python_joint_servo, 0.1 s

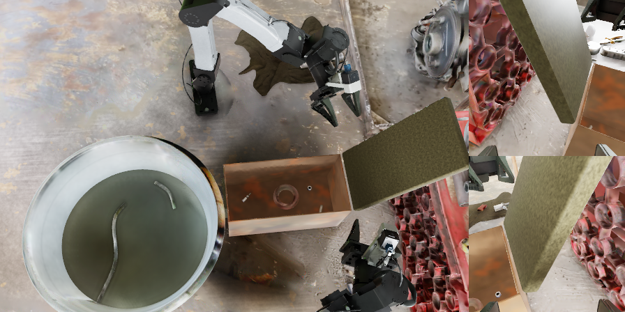R joints 20 79 45 13 -45 -10, 323 -154 225, 38 89 -25, 91 -41 -9, 66. L joints -21 87 53 11 49 12, 338 130 221, 28 -92 -26, -94 -32 10, 67. Camera -13 -329 1199, 6 38 -92, 99 -15 0
right.servo_j([0.355, 1.386, 0.790, 0.233, -0.777, -0.169])
right.gripper.move(0.066)
left.servo_j([-0.375, 1.526, 0.920, 0.199, 0.857, 0.208])
left.gripper.move(0.067)

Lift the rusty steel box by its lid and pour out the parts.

right.servo_j([0.328, 1.466, 0.738, 0.468, -0.883, -0.061])
right.gripper.move(0.060)
left.servo_j([-0.359, 1.602, 0.874, 0.445, 0.947, 0.082])
left.gripper.move(0.060)
